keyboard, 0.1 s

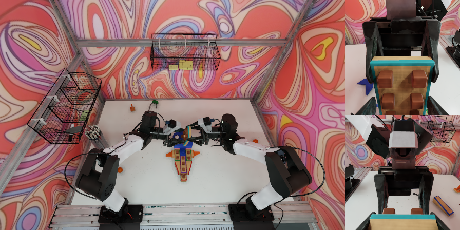R 79 652 416, -100 3 -1, -1 -5 100, 63. L 50 681 418, 98 22 2, 1 5 -100, 61. Camera 891, 0 78 63, 100 0 0

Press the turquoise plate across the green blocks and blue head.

R> x41 L> x3
